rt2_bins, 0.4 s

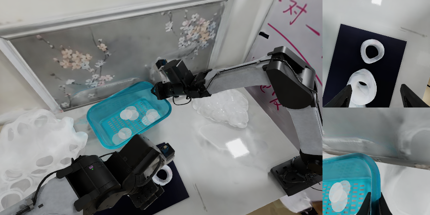R 473 -35 66, 64 45 -62, 27 -89 -37, 12. L 121 101 124, 11 -38 -92, -96 -29 0, 73. Camera -12 114 655, 54 -20 -82, -35 -94 0

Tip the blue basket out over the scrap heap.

0 119 112 167 124 128 128 255 128 128 128 128 128 128 58
